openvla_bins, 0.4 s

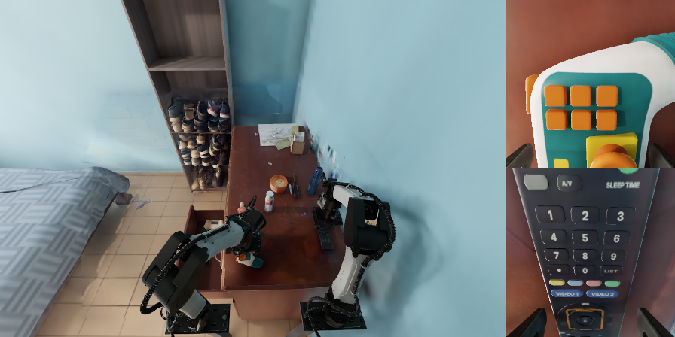R 322 262 880, 0 76 65, 100 1 -1, 72. L -38 332 809, 0 56 83, 100 -2 1, 91. Camera 839, 0 -70 -72

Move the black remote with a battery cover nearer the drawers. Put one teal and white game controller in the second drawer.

128 128 128 128 127 129 131 128 127 128 129 128 128 182
